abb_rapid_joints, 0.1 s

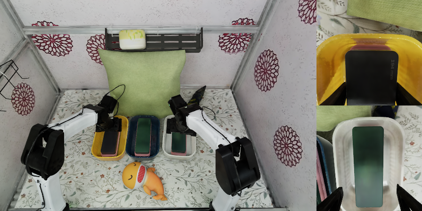R joints 22 99 78 -53 7 28, 359 -184 126, 31 -3 -95, -12 -99 0, 86. L joints -20 113 84 -42 -6 -20, 416 163 65, 31 -1 -95, -1 -100 1, 70. Camera -108 -69 878, 64 -1 -77, -2 -100 0
T_ROB_R: MoveAbsJ [22.0,98.6,77.6,-53.3,7.5,28.1], vmax, fine, tool0;
T_ROB_R: g_MoveTo 85.9;
T_ROB_L: MoveAbsJ [-20.2,112.9,83.6,-41.8,-6.2,-20.1], vmax, fine, tool0;
T_ROB_L: g_MoveTo 70.3;

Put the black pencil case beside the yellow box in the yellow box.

T_ROB_L: MoveAbsJ [-20.1,114.0,84.2,-43.0,-6.1,-20.1], vmax, fine, tool0;
T_ROB_L: g_MoveTo 86.2;
